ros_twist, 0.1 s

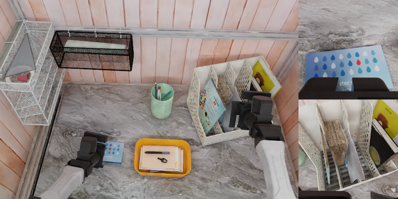R 342 -314 239, 76 -3 -65, -4 -100 0, 74. L 244 264 27, 63 -12 -77, -19 -98 -1, 0. Camera -192 26 1134, 57 2 -82, 4 -100 0

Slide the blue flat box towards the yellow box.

right_twist: {linear: {x: 0.000, y: 0.000, z: 0.000}, angular: {x: 0.00, y: 0.00, z: 0.00}}
right_gripper: {position: 0.074}
left_twist: {linear: {x: 0.087, y: -0.008, z: 0.099}, angular: {x: 0.00, y: 0.09, z: 0.06}}
left_gripper: {position: 0.000}
